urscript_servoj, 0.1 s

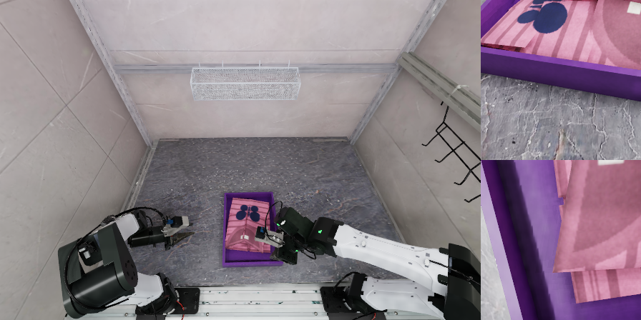R joints 54 77 45 -37 -13 -18, 136 -50 81, 3 43 -90, 96 -25 -8, 47. L joints 29 87 34 -53 62 114, 211 250 86, 31 -84 -44, -95 -30 -11, 30. Camera -51 68 801, 64 0 -77, -1 -100 0
servoj([0.9465, 1.3363, 0.7834, -0.6433, -0.2284, -0.3080]) # right
rq_move(126) # right
servoj([0.4990, 1.5158, 0.5951, -0.9226, 1.0741, 1.9963]) # left
rq_move(173) # left

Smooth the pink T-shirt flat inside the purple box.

servoj([0.9558, 1.3343, 0.8043, -0.5989, -0.2029, -0.2919]) # right
rq_move(124) # right
servoj([0.5017, 1.5378, 0.5779, -0.9418, 1.1031, 1.9995]) # left
rq_move(172) # left
